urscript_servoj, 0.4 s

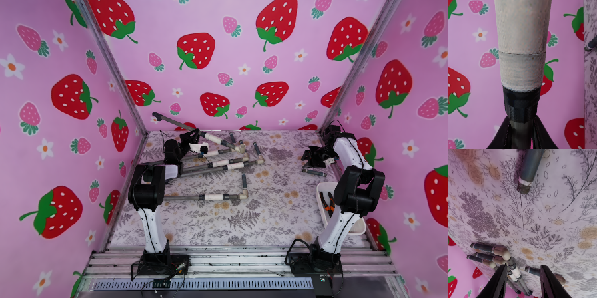R joints -14 111 96 -66 -22 75, 412 -343 124, 25 32 -91, -97 2 -26, 38. L joints -4 117 64 59 28 85, 552 189 207, 85 -53 6, 3 -7 -100, 22. Camera -133 45 894, 64 1 -77, -1 -100 -2
servoj([-0.2391, 1.9402, 1.6779, -1.1547, -0.3791, 1.3169]) # right
rq_move(151) # right
servoj([-0.0678, 2.0367, 1.1136, 1.0289, 0.4952, 1.4878]) # left
rq_move(196) # left

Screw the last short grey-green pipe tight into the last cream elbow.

servoj([-0.2801, 2.2004, 1.9716, -1.3332, -0.0678, 1.5356]) # right
rq_move(152) # right
servoj([-0.0678, 2.0367, 1.1136, 1.0289, 0.4952, 1.4890]) # left
rq_move(255) # left
